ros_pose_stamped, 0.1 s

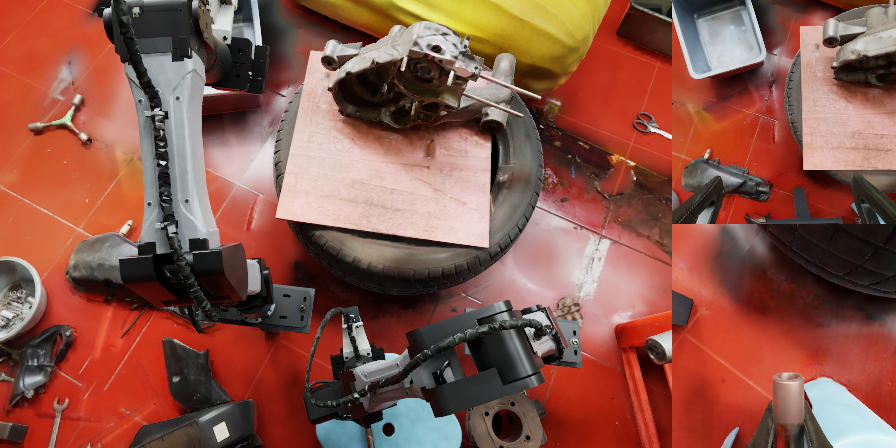R -51 53 127, 45 11 -88, 28 -96 2, 18. L 279 290 534, 50 -1 -87, -1 -100 0, 93. Camera -142 80 1066, 36 4 -93, 12 -99 0
right_pose: {position: {x: -0.0507, y: 0.0531, z: 0.1271}, orientation: {x: -0.960, y: -0.141, z: -0.239, w: 0.023}}
right_gripper: {position: 0.0178}
left_pose: {position: {x: 0.2792, y: 0.2895, z: 0.5337}, orientation: {x: 0.966, y: -0.007, z: 0.257, w: 0.003}}
left_gripper: {position: 0.0932}

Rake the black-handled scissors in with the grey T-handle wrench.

right_pose: {position: {x: -0.0645, y: 0.0533, z: 0.1993}, orientation: {x: -0.981, y: -0.146, z: -0.128, w: 0.018}}
right_gripper: {position: 0.0136}
